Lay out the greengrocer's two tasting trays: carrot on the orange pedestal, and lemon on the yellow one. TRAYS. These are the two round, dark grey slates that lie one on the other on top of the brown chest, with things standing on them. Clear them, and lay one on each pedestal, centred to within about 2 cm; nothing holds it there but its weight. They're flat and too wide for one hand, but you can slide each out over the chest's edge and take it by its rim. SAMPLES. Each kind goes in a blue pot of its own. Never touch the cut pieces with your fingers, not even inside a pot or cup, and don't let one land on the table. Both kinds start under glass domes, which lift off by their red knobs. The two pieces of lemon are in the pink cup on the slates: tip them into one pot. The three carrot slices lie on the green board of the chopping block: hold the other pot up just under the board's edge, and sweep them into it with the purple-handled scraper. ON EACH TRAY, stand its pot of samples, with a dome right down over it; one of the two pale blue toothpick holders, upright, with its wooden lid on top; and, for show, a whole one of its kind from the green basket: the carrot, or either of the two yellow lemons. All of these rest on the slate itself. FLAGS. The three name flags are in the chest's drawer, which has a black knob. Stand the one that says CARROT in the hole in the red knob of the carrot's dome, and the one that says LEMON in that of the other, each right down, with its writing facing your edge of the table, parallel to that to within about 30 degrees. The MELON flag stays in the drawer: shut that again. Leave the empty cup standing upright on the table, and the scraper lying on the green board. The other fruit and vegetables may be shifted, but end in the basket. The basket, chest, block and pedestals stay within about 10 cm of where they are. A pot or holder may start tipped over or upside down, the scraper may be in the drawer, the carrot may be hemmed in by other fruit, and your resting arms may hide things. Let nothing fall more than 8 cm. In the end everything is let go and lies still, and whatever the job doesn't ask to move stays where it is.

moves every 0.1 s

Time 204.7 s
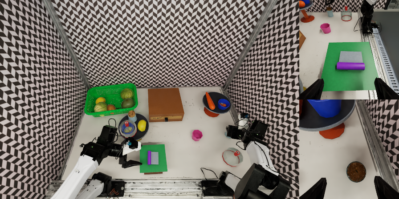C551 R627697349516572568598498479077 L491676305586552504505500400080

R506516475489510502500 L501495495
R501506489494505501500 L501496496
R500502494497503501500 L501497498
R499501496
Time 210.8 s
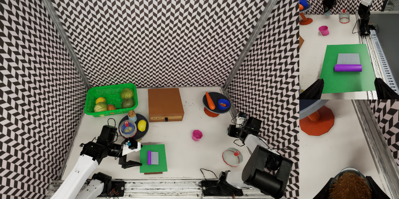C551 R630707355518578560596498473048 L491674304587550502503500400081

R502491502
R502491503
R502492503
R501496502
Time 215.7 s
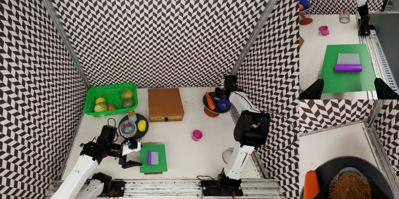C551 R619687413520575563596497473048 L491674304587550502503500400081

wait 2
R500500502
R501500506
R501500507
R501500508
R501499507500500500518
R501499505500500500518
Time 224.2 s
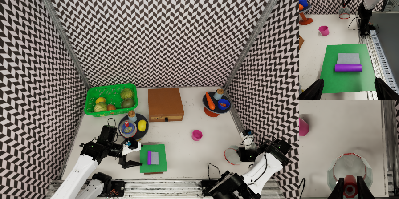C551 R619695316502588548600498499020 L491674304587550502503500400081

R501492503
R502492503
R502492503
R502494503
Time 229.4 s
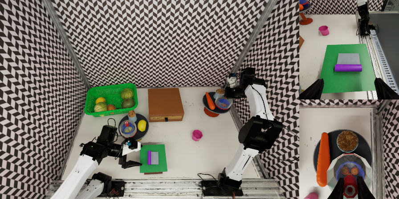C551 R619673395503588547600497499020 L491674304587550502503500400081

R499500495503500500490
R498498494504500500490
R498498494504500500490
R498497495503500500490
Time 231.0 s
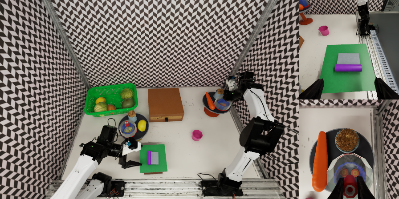C551 R619677394504586550600496499020 L491674304587550502503500400081

R499500496
R499500497
R499500497
R499500497
R500500497
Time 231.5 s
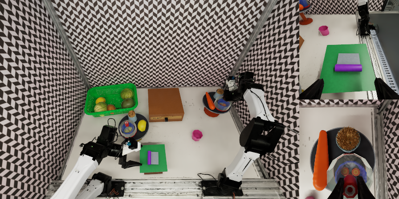C551 R619677394503587550600497499020 L491674304587550502503500400081

R500499498
hold
hold
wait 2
R500499501500500500518
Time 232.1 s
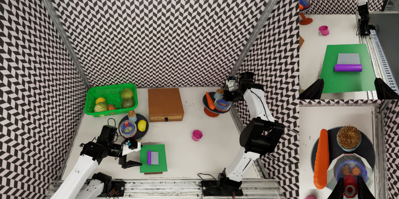C551 R619677393503587549600497499021 L491674304587550502503500400081

R500499501500500500518
R500499501500500500516
hold
R501499502
R501499502
R501487496
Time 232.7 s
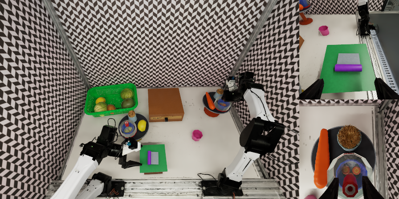C551 R619677393503587549600497499037 L491674304587550502503500400081

R500475490
R500465484
R500461480
R483470476
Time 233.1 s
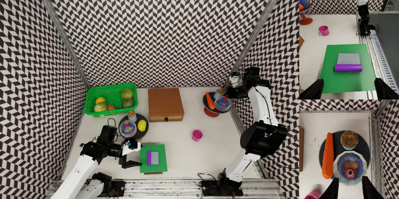C551 R618664390504585552600497499037 L491674304587550502503500400081

R465482474495500500500
R443502475491500500500
R429518478488500500500
R428535481486502500508
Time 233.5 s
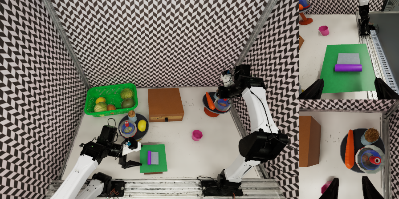C551 R598659384499587550600498505038 L491674304587550502503500400081

R434543484486504499508
R438544487488506498500
R440542490490507498500
R439542493492507497500
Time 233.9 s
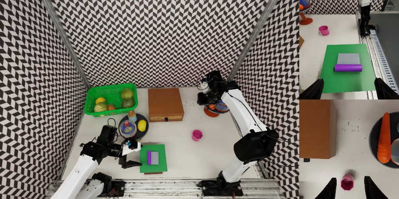C551 R573669378498592540600500507044 L491674304587550502503500400081

R439545496492507497500
R438551497491507496500
R438554496491507496500
R437551495492507496500
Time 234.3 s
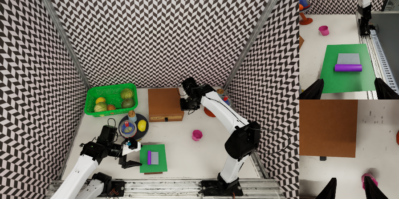C551 R550681374498595532600500507044 L491674304587550502503500400081

R436545494494506496500
R438537495496506497500
R442532494496505497500
R466525498497506496500
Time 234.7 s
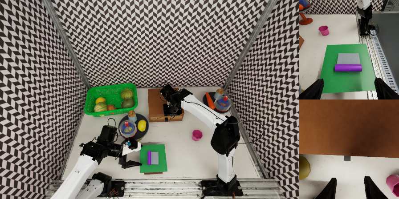C551 R527689371497596528600501507044 L491674304587550502503500400081

R489520500498505495500
R506517501498505494500
R511515502498504493500
R510515502498503493500
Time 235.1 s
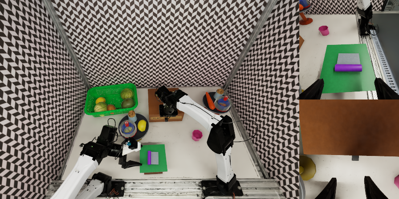C551 R524690370497596527600502505044 L491674304587550502503500400081

R510515502498502494500
R508514502499502495500
R505511502499501496500
R503508500499500497500
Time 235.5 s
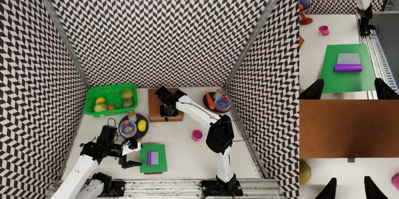C551 R526692371502596527600498503044 L491674304587550502503500400081

R501506499
R500503498
R500501498
hold
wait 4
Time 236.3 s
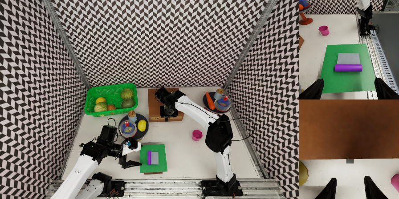C551 R527694371503597526600496502044 L491674304587550502503500400081

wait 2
R500508501
R499518502
R499526504
R496527508
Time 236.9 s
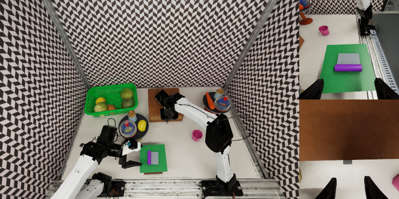C551 R528700369505597523600494503044 L491674304587550502503500400081

R494528512503499503500
R494531515503499503500
R494530515502499503500
R494528515502499503500
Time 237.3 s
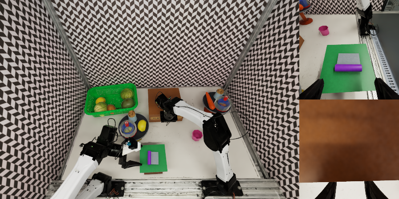C551 R528709371505597524600494503044 L491674304587550502503500400081

R494517512502499503493
R493508509502499503493
R494503507502499503500
R494502505501499503500
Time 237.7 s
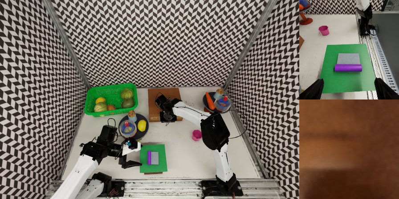C551 R528712373504597525600495503038 L491674304587550502503500400081

R495502504
R496502503
R497502502500499501491
R498502502500500501491
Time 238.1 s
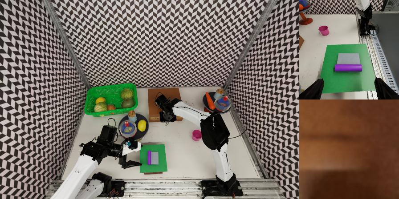C551 R527713374503597525600496504032 L491674304587550502503500400081

R498501501500500501495
hold
hold
hold
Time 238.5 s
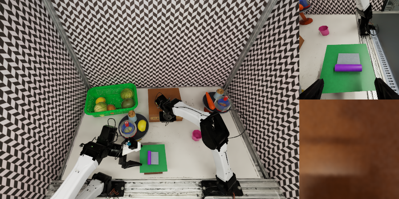C551 R526713374502597525600497504030 L491674304587550502503500400081

R500499501501500500471
R500499501501500500471
R499499501501500500482
R499499500500500501482
R499499500500500501482
R499499487
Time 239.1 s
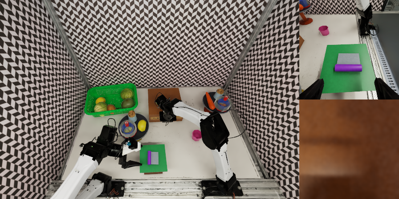C551 R527713374503597525600496504020 L491674304587550502503500400081

R500499473
R501499460
R502499454
R502499454
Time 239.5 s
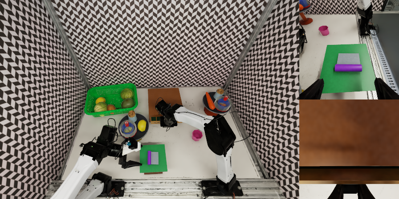C551 R527713363502596526600497504020 L491674304587550502503500400081

R503499454
R502499467
R502499469
R501499471
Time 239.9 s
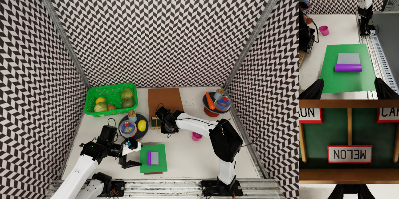C551 R528713353502596526600497504020 L491674304587550502503500400081

R502499468
R501499476
R501499480
R501499481
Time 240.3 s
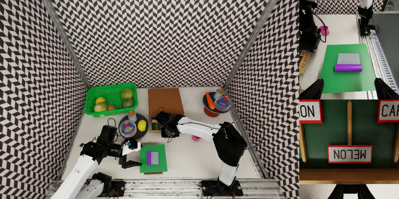C551 R528713348502596526600497504020 L491674304587550502503500400081

R501499479
R501499481
R501499483
R501498483
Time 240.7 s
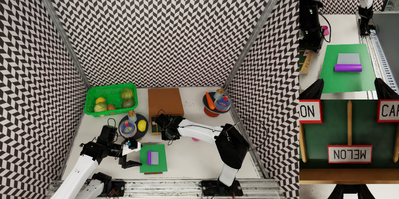C551 R528713344502596526600497504020 L491674304587550502503500400081

R501499483
R501499483
R501498487
R501498490
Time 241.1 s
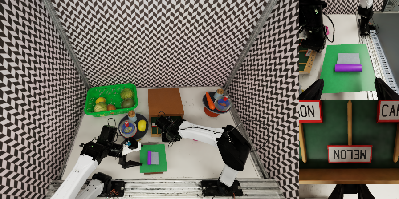C551 R528713341502596526600497503020 L491674304587550502503500400081

R501499492
R500499492
R500499492
R501499492
R501499492
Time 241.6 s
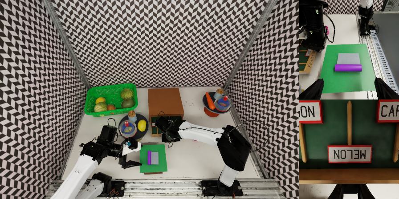C551 R528713341503596527600496503020 L491674304587550502503500400081

R501498493
R501498493
R500498494
R500498494
R500499496498500500521
